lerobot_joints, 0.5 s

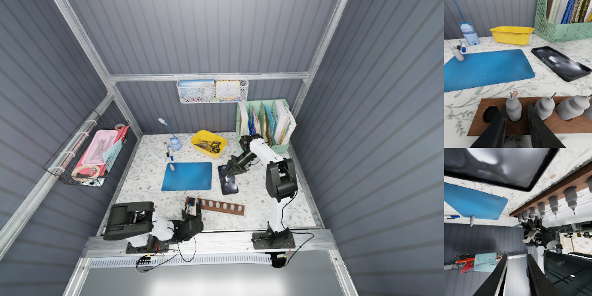R joints 15 111 93 -83 -49 76, 290 -94 164, -33 71 -63, -91 -41 2, 27. L joints -80 97 14 38 -62 -39, 185 79 38, 92 -18 -34, -20 -98 -1, 33. Camera -130 -60 892, 63 -1 -77, -3 -100 -1
{"right_j1.pos": 15.2, "right_j2.pos": 111.5, "right_j3.pos": 92.7, "right_j4.pos": -82.7, "right_j5.pos": -49.3, "right_j6.pos": 75.7, "right_grip.pos": 29, "left_j1.pos": -80.4, "left_j2.pos": 97.0, "left_j3.pos": 14.2, "left_j4.pos": 38.0, "left_j5.pos": -61.8, "left_j6.pos": -39.3, "left_grip.pos": 36}

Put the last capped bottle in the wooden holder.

{"right_j1.pos": 15.2, "right_j2.pos": 111.5, "right_j3.pos": 92.7, "right_j4.pos": -82.7, "right_j5.pos": -49.3, "right_j6.pos": 75.7, "right_grip.pos": 30, "left_j1.pos": -86.9, "left_j2.pos": 83.2, "left_j3.pos": 6.8, "left_j4.pos": 32.7, "left_j5.pos": -62.2, "left_j6.pos": -39.8, "left_grip.pos": 37}
